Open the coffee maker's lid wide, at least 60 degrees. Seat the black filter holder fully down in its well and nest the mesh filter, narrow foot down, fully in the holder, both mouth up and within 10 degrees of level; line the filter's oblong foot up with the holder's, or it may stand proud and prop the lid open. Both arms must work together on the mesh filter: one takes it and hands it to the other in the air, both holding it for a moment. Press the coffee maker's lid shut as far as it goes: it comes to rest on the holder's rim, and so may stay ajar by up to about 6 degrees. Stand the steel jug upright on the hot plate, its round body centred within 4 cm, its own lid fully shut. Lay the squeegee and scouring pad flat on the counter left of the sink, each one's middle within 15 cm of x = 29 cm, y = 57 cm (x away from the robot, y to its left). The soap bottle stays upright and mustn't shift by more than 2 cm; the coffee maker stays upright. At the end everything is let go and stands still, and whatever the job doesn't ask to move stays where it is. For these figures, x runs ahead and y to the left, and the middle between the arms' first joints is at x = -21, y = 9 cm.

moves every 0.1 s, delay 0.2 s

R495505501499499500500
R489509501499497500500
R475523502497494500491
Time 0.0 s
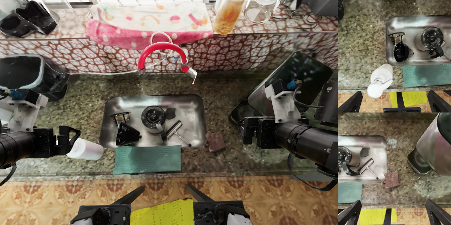C567 R564589279499586551600500502094 L426593274501589545600498500095

R462533502495492500491
R448543504495489500485
R442547506496489500489
R439551509498489499484
R439551512499490499489
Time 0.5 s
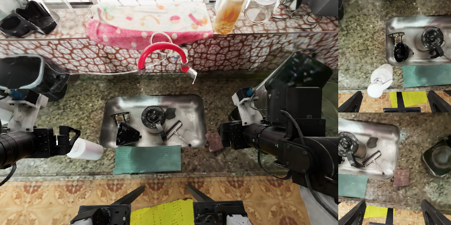C567 R546606279491591540598501520076 L426593274501589545600498500095

R439553515500491500485
R438556518500492500490
R438558518501493500492
R437557519502493501500
R444553519503495501500
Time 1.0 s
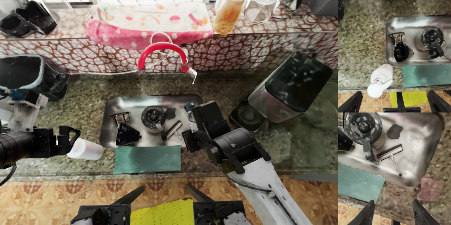C567 R520630281486594531592501539055 L426593274501589545600498500095

R450549519504496502500
R461541517504498502500
R469535516504499502500
R480524513503500501500
R487518509
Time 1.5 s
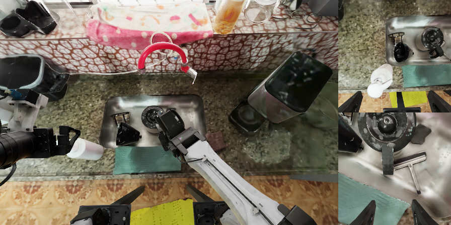C567 R500651285482594530588502547053 L426593274501589545600498500095

R494510505
R497506502
R500505500
R501505498
R501505497
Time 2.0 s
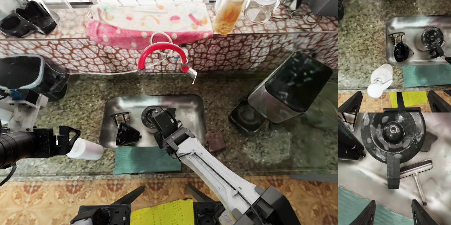C567 R497654288481593533588502547053 L426593274501589545600498500095

R501504497
R502503498
R502502498
R501501499
hold
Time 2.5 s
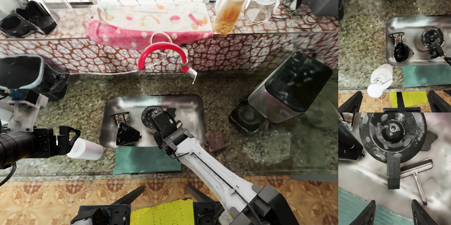C567 R497655288482593532588501547053 L426593274501589545600498500095

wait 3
R500506502
R498512504501500501500
R495521509
R493527513503500502500
R491527516503500502500
R491524517504500503500
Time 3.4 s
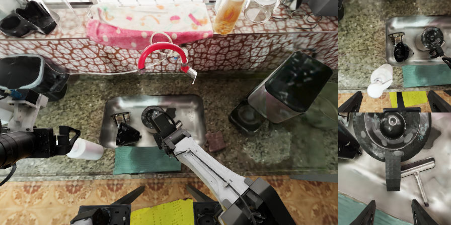C567 R497661288483594530588501547053 L426593274501589545600498500095

R491519517504500503500
R491517517505499503500
R492513515504499503500
R494510513504499503500
R495504511503499503500
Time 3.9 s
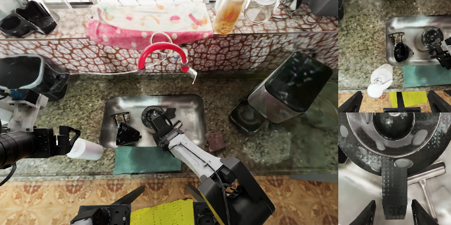C567 R495671291483594531588501547053 L426593274501589545600498500095

R496499509503499502500
R497498507502499502500
R498497506
R498497506
R498497506
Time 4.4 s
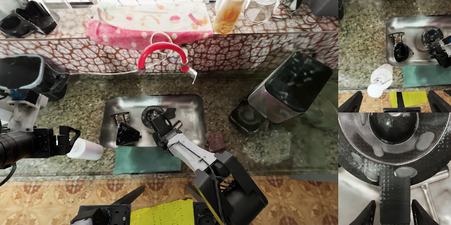C567 R494674292482593532589501546053 L426593274501589545600498500095

R497498505502499502460
R497498504501499501460
R498499502501500501466
R498499502501500501474
R498499502501500501474
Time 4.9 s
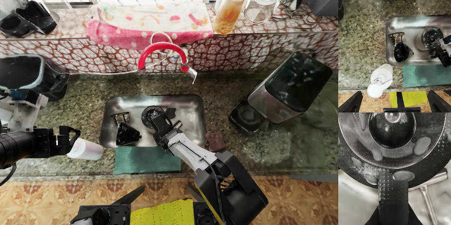C567 R494673293482593533588501547027 L426593274501589545600498500095

R498499502501500501474
R499499502
R499499502
R499499501
hold
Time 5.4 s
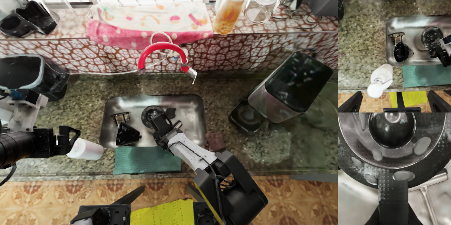C567 R494673294481592533588501547027 L426593274501589545600498500095

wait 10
R500493500 L502501502500503502500
R501487500 L504502505500505504500
R501471500 L509505512501513509500
R501456500 L513507518501519514500
R507437500500506500490 L517511526501526519500
R510422505503511502490 L518514531501530523500
R525413506505524503490 L518520534500533527500
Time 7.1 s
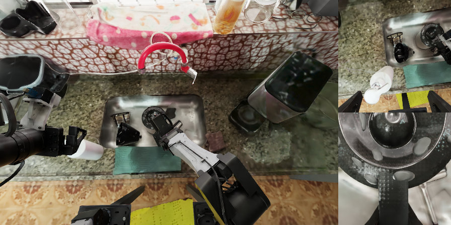C567 R495670291483594530588501547027 L431595277500589545598508483095

R542413502505536502490 L519525536500535530500
R559423492502545499490 L521535536496536531493
R568433483499550497490 L522544535493536531493
R572444474498551497490 L523557533489534529494
R575449468498551497490 L524567531487533527500
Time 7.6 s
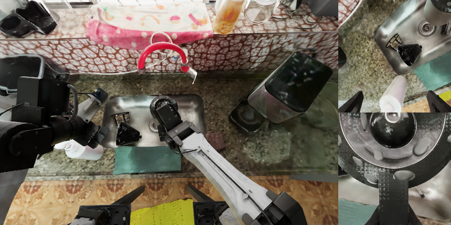C567 R504645292490593536598504517027 L442606288493591542576532444090

R574455467499547496490 L524573527486530523495
R571459469500544496490 L523575526485528520500
R562468474500536496490 L522576523485526517500
R555475478500530495490 L522577520484526514500
R542480484501521495490 L520579513483525512500
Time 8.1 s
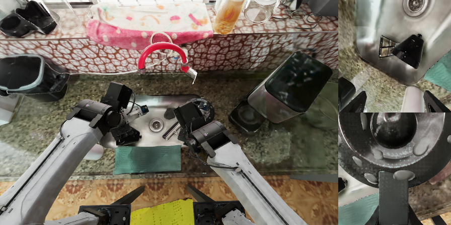C567 R530632282511595529590503457027 L454639298479595524533530410083

R532483487501515495490 L519580508482523510500
R522485490502509495490 L515573502483519507500
R517486492502505494490 L513564498485514505500
R514486493502503494490 L509548496489509503500
R514486494502503494490 L507538495491506501500
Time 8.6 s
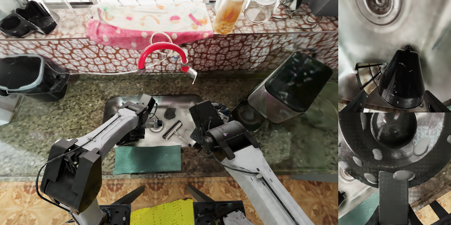C567 R538630279515596525581503442027 L460672299471595506505508400083

R514486494503503494490 L505526495493504500500
R514486495503503494490 L504519496494502500500
R512487496503502495490 L504511497496502499500
R509491498502502496490 L504506498497501499500
R505495500501501497490 L503503497497501499500
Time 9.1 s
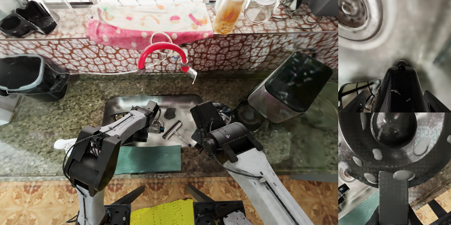C567 R540628278518595527580502441027 L461683297469595502501502400083

R502497502 L503503496496501500500
R500498502 L502503495496501500500
R499499502 L502503495496501500500
L501503494496501500500
L500502495496501500500
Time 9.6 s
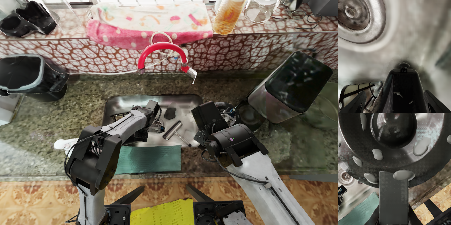C567 R542626277521594527580500440027 L462683298470595502500502400083

L500501496
L500500498
hold
hold
hold
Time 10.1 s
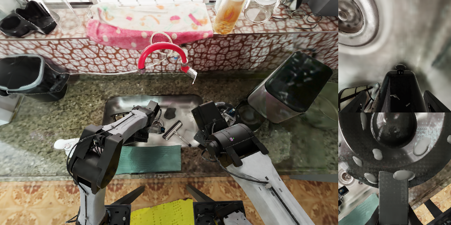C567 R542626277521594528580500440027 L462684297470595499499499400083

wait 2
R506501501499501500490 L498506499
R513501502500503500490 L496512497501501500500
R526503504499505501490 L493522495
R534504505499507501490 L490529493501501500500
R537505506499507501490 L489530494
R533506506499506502490 L490527498
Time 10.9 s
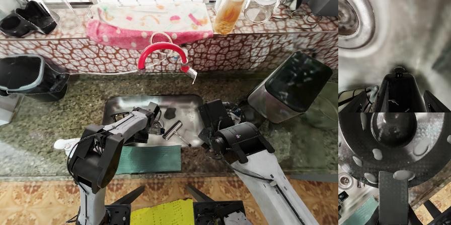C567 R550626279524594525574499433027 L461688295470595499498498400083

R528507506500503502490 L491521501
R524508505500501503490 L492516502503500499500
R521509505 L493510501
R520510504499497503490 L494507501
R518511503499497502490 L494505500
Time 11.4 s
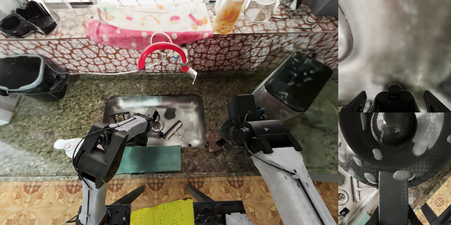C567 R564626280527594523567499425027 L460695294471596500496499400083

R518511504500497502490 L494504499
R511514505500497502490 L494504498500498501474
R505516505500496502490 L493504497500498501474
R498518505500496502490 L494503497500499501487
R496518504499496503490 L495502498
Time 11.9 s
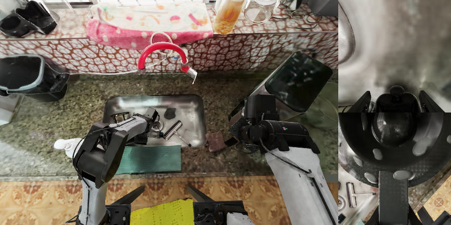C567 R573627280527594522566499424027 L460696295471596501496500400059

R495515504500497503490 L497500499
R495513504500497503490
R494511503500497503509
R495511502500497503500
R495511502500497503500
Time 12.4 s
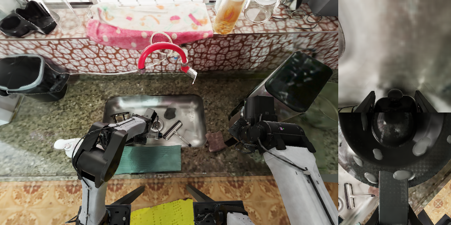C567 R573629281527594523567498426027 L459697294471596500497499400058

R495511501499497503500
R495509502500498503500
R504500512507500496500 L506499501500499500500
R513492522514502489500 L511499501
R516489524518503485500 L519498502500497500500
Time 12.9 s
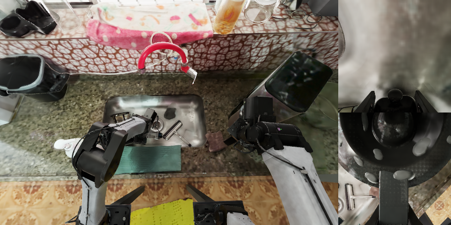C567 R573630282527593524568500426028 L459697294471596500497499400058

R519486526521503482500 L525498502500497500500
R519484526522503481500 L531498503500495500500
R518483525522503481500 L531498502499493500500
R517483524521502481500 L530498504499490500500
R515483521520502482500 L529498505498487500500
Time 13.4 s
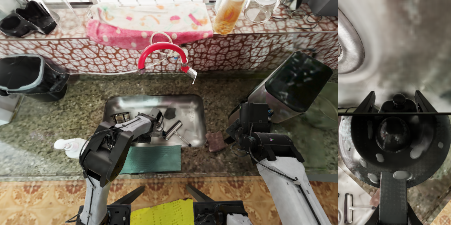C567 R575630285538585537568501427028 L465696296471596501499501400058

R515483520519502483500 L529499504498486500500
R515483519519502485500 L530499503497486500500
R515483518518502486500 L524499498496488500500
R515483517517502487500 L518499495496490500500
R515482516516503487500 L510499492496493500500
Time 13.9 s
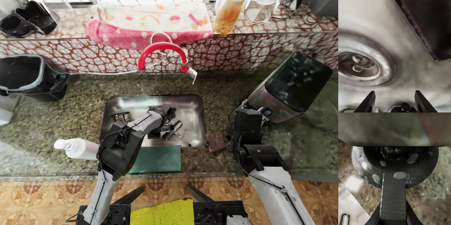C567 R579629290552567553570502429028 L477696302471596499514503401058

R515481516516503488500 L506499492496495500500
R515481516516503488500 L505499493497497500500
R515480516516503488500 L506499495
R516486512514503490500 L506499497
R516492509511504491500 L507499497
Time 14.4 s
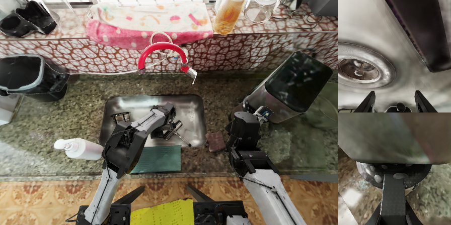C567 R582628294558554560571502430028 L478696301470595495519501402058

R514501503506504494500 L506500498
R512509499502504496500 L504500497
R509509497500504498500 L502501498
R508509496498504499500
R507509495497504499500
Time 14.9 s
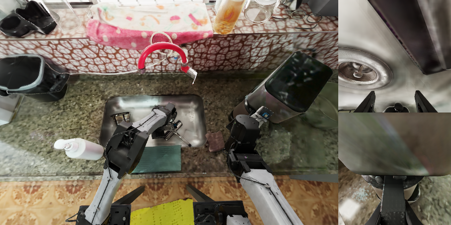C567 R585627297563544564571502430028 L480696300471595494520500402058

R506509494497504500500
R506509494497504500500
R506509494497504500500
R506509494497503500500
R505509494497503500500
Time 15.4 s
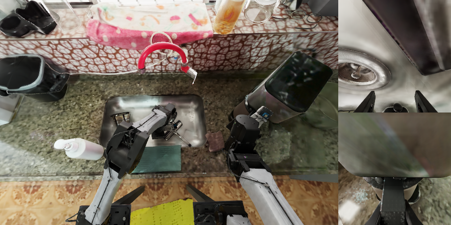C567 R585627297563543564571502429028 L480696299471595494520500402058

R504509494497502500500
R502509494496502500500
R501509494496501500500
R501509494496501500500
R501508495496501500500
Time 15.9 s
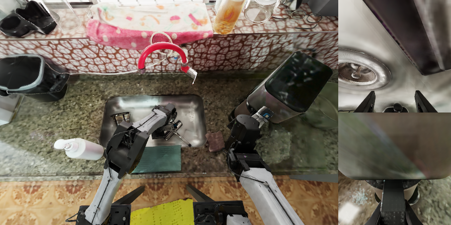C567 R586627297565542564569503428028 L480696299471595494520500402058

R501508495496500500500
R500503498498500500525 L494499496500504501495
R500499500500499500525 L489497491499507503495
R498494504503498500513 L477495485499512504491
R494483511507496500500 L470488484500515505493
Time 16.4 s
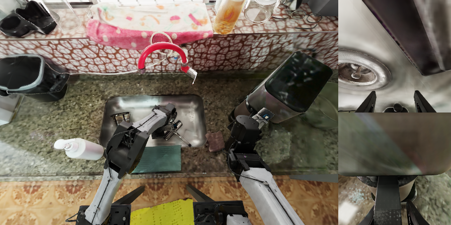C567 R588632294567546559567498426051 L479698298470595492519498402054

R492476511508496500500 L464487490502513503492
R492470510508496500500 L463487501504509501495
R489455508508496500500 L469488510505505500495
R487439506509496500500 L476488513506503499500
R485427503513497496478 L488488512506504499500
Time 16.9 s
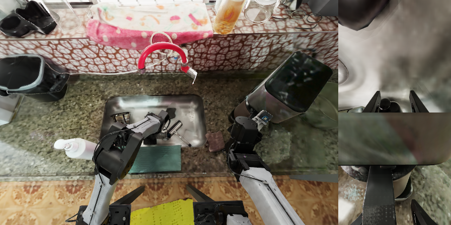C567 R588632292567548557567496426052 L466697290465593491508494400042

R482424499516498492478 L495488509505504499500
R485434497516498489468 L499487508504503500500
R491439499515499488479 L499488507504502500500
R499441507514498490486 L498487506503501500500
R503442515513497493500 L499487506503501500500
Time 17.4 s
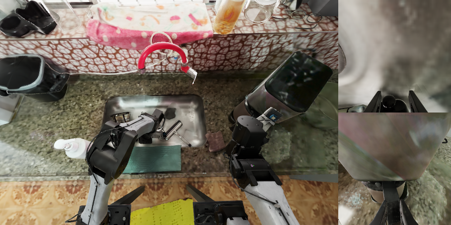C567 R585616290570538560566497425015 L464697292465594494506496400041

R503445518513496496495 L499489505503501500500
R501446519514495497500 L498493502
R496458517512494498500 L497498499
R492466515510493499500 L498501498
R491468515510493500500 L499501499
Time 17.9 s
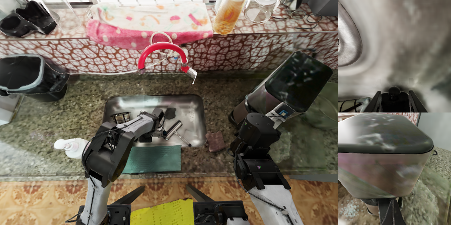C567 R589606291575531559563493423000 L464694293465594498504499400041

R490468515511493500500
R490468514511493500500
R490469514511493500500
R492472512511494500500
R493479508508496500500
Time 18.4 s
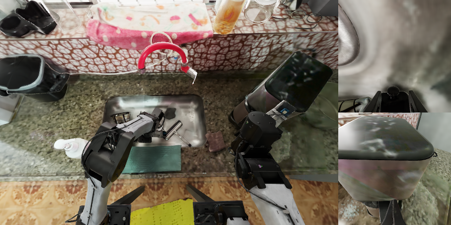C567 R589604292574529561565495424000 L463694293465594497504499400041

R495488504505497500500
R496493501503498500500
R499497499
hold
R500502499
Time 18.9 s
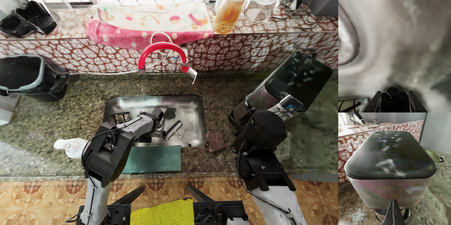C567 R587599295572524565567500426000 L463694293465594497504499400041

R500503499
R500503499
R500503499
R500503499
R501503499
R501503499
R501503499
R501503499
R501503499
R501503499
R501503499
R501503499
R502501502 L497502500
R504499505 L494503501500498500500
R505495508 L490505501500497500500
R506492511 L488507501500496500500
R504483510 L489509500499496500500
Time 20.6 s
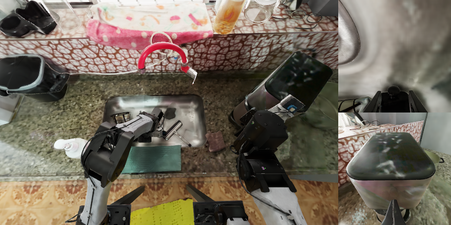C567 R587599295572525565567500426000 L462694294465594497506499400041

R502478507 L491510499
R500477505 L494511498
R500478503 L496513497
R502478504500498500500 L496513495
R504477506501497500500 L497513494
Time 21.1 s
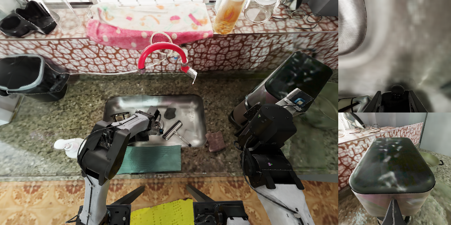C567 R588593297572524565567501426000 L459694295466594497509500400041

R509469510503496497500 L497511494
R513460515506494495500 L497510495
R517448520510492492500 L497509495
R519436524513490489500 L497509495
R521429529516489488500 L498509495
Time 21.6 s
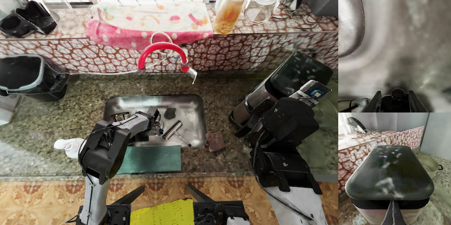C567 R592586298570523567569499428000 L459696295466594497510501400041

R523425532517487487500 L498508495
R526429536517486487500 L499505496499500500460
R528434539517486487500 L499502498500500500460
R529443542516485488500 L500502499500500500484
R530448543516485489500 L500499501
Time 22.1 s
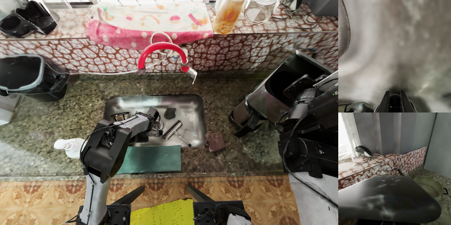C567 R606564308566505575575500434000 L458697293465594495510498400000

R526456539515486490500
R522462534514487491500
R512469525511489492500
R507473518509491493500
R501477511507494495500
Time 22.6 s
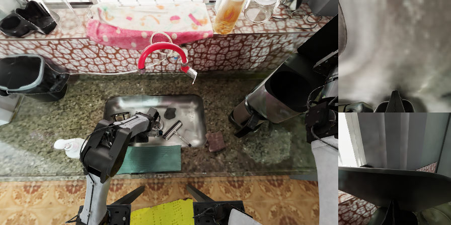C567 R619555321557492582582501443000 L458697293465594495510498400000

R498480506506495495500
R498483504506497496500
R499485503505498497500
R500486503505498497500
R500487503504498497500
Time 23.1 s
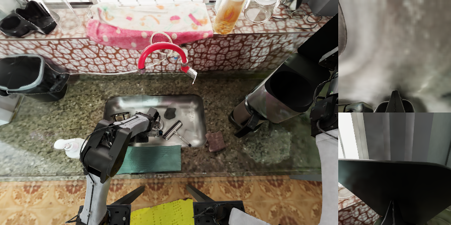C567 R620553324552488584585501447000 L458697293465594495510498400000

R500489502504499497500
R501492501503500498500
R501495500
R501498500
hold
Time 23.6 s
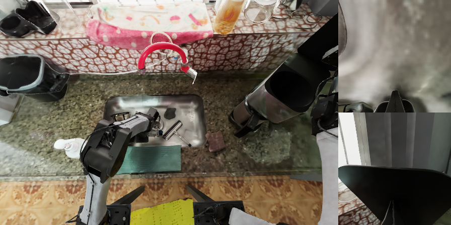C567 R620549325551483584586501449000 L458697293465594495510498400000

R501502500
R501503500
R501503500
R501503500
R501503500
R501502500
R501503500
R501503500
R500502500
R500502501
R500502501
R499502501
R500502501
R500502501
R499502501 L503494500
L506487500
L516477503501499498514
L526468507503498496509
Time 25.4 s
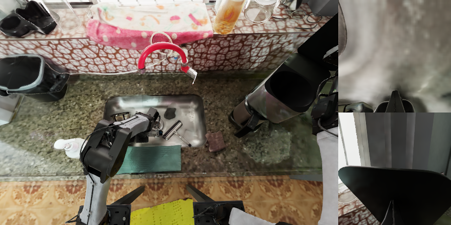C567 R620549325551483584586501448000 L458697293465594495510498400000

L544459518508493489525
L561454528513489482517
L576455532516481475531
L583460531515476471521
L586469526513471468525
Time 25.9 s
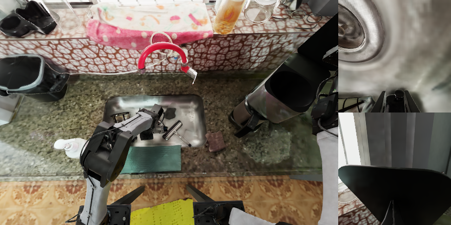C567 R620549325551483584586501448000 L469690298474597499515504401033

L588475525513468467515
L582483522511468468509
L577488521510470470500
L566494519508474474500
L558500518507478478500
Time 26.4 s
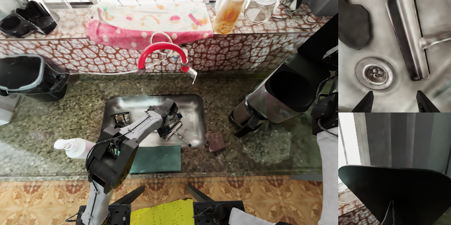C567 R620549325551483584586501448000 L498685305507599512551507414063

L544504514504483483500
L534505511503488487500
L525500510503492490500
L520495510503495493500
L517494508503498495500
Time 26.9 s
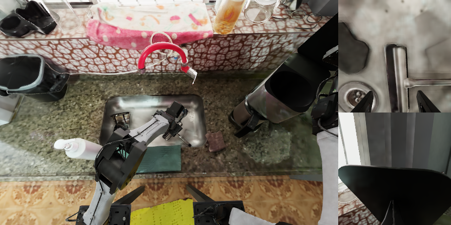C567 R620549325551483584586501448000 L510687308519596519568501427063

L515495506502499496500
L515495506502500496500
L515495506503500496500
L513496505502500496500
L509497503
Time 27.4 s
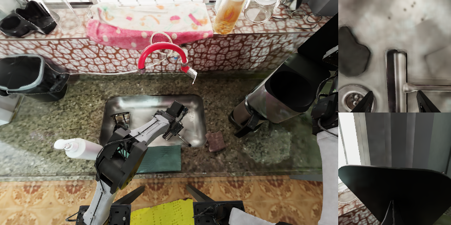C567 R620549325551483584586501448000 L512687309521596520570500428063

L504498502
hold
hold
hold
L499506500501499500500
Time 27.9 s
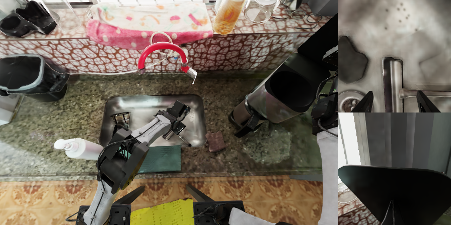C567 R620549325551483584586501448000 L514686310524595521570499428064

L499512501
L498522500502497500500
L495532498501497501500
L494530497501497502500
L495524497
L496515499
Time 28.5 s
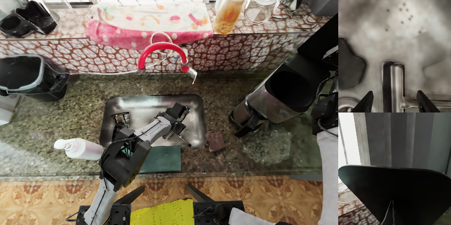C567 R620549325551483584586501448000 L515693310525594523571498430064

L497510499
L496511498
L495513496
L494514495
L494513495
